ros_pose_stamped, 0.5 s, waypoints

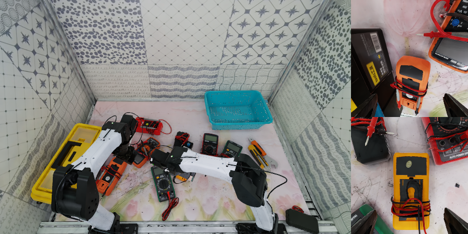R 257 13 72, 41 -22 -88, -45 -89 1, 92. L 289 307 118, 10 31 -95, -31 -89 -32, 93. Camera -104 56 889, 63 -1 -78, -1 -100 1
right_pose: {position: {x: 0.2568, y: 0.0129, z: 0.0722}, orientation: {x: 0.944, y: -0.225, z: 0.234, w: 0.060}}
right_gripper: {position: 0.0924}
left_pose: {position: {x: 0.2890, y: 0.3074, z: 0.1182}, orientation: {x: -0.973, y: 0.165, z: -0.022, w: 0.161}}
left_gripper: {position: 0.0926}

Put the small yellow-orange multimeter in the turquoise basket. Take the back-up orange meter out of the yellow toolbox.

right_pose: {position: {x: 0.2613, y: 0.0076, z: 0.0674}, orientation: {x: 0.937, y: -0.233, z: 0.250, w: 0.070}}
right_gripper: {position: 0.0926}
left_pose: {position: {x: 0.2771, y: 0.3132, z: 0.1004}, orientation: {x: -0.969, y: 0.171, z: 0.015, w: 0.178}}
